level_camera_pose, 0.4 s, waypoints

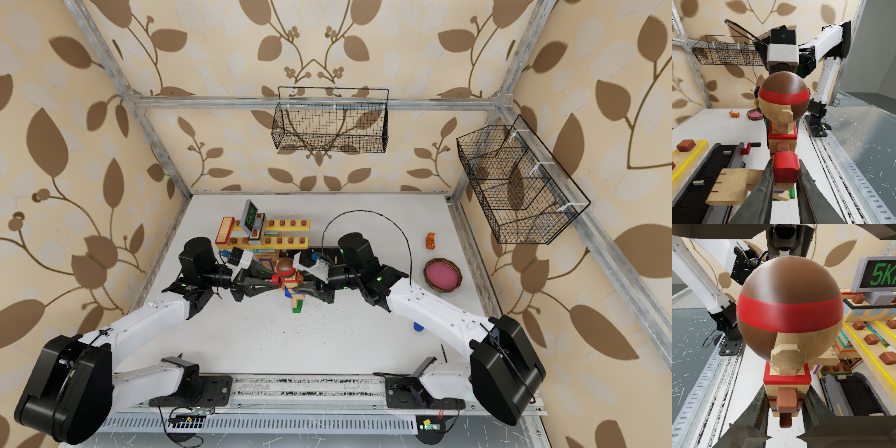R -96 633 320, -93 36 5, 5 1 100, 31. L -153 620 320, 100 5 -8, -8 -3 -100, 23. Camera 867, 0 78 63, 100 0 0
R476658330407536505505501600031 L462655330600505492492497400023

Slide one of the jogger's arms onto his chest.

R476658330407536505505501600006 L463655331600504492492499400000
